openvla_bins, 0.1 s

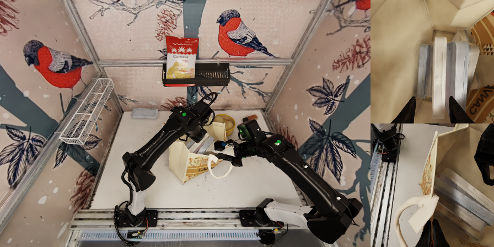R 144 149 668, -70 37 61, 3 -84 54, 5. L 52 57 758, 18 30 94, 77 55 -32, 42. Camera 887, -1 -64 -77

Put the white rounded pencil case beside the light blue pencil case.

128 128 128 128 128 128 0 128 132 131 126 127 131 117
